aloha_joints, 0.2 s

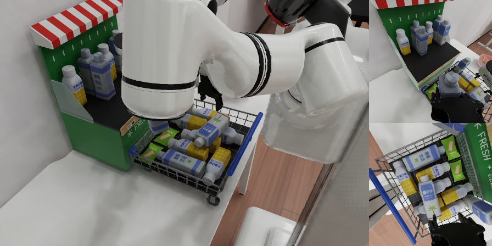R joints 91 94 -145 -78 91 93 -345, 269 -85 208, -5 -23 -97, 93 -37 4, 61. L joints -52 -40 139 123 -82 -34 -33, 355 117 313, 41 -45 -79, -64 -76 10, 46. Camera 6 646 783, 33 -68 -65, -90 -44 0
[-0.905, -0.697, 2.426, 2.144, -1.425, -0.589, -0.584, 0.75, 1.587, 1.637, -2.529, -1.362, 1.592, 1.624, -6.022, 0.99]

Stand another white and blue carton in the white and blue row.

[-0.955, -0.741, 2.421, 2.128, -1.247, -0.674, -0.823, 0.04, 1.632, 1.705, -2.533, -1.290, 1.597, 1.637, -6.066, 1.00]
